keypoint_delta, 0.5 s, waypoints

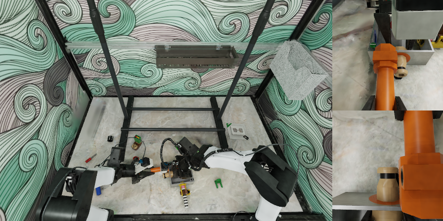R 44 816 267, -50 86 -8, -17 0 99, 29. L -63 794 273, 86 48 16, 18 2 -98, 21. Camera 844, 1 78 63, 100 -1 0

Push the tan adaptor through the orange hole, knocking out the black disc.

R503500499495500529505501471 L499501498495503522503504480
